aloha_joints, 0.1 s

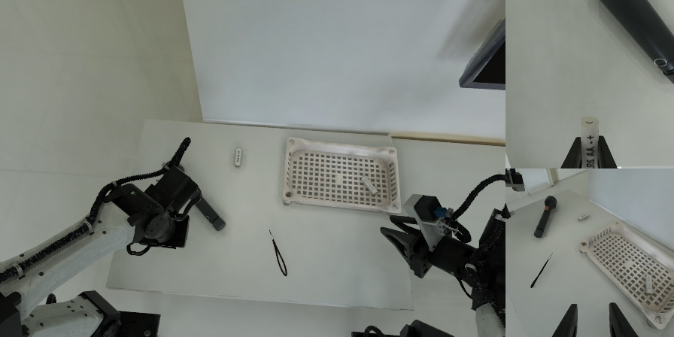R joints -19 45 39 -52 -56 -51, 210 -236 197, 56 68 -48, 76 -65 -1, 28. L joints -33 74 46 -54 -5 -31, 196 201 69, 16 0 -99, -2 -100 0, 14. Camera -45 18 874, 46 2 -89, 8 -100 2
[-0.574, 1.286, 0.797, -0.944, -0.084, -0.540, 0.14, -0.340, 0.779, 0.683, -0.902, -0.973, -0.892, 0.30]

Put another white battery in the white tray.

[-0.572, 1.283, 0.803, -0.957, -0.081, -0.545, 0.10, -0.340, 0.779, 0.683, -0.902, -0.973, -0.892, 0.29]
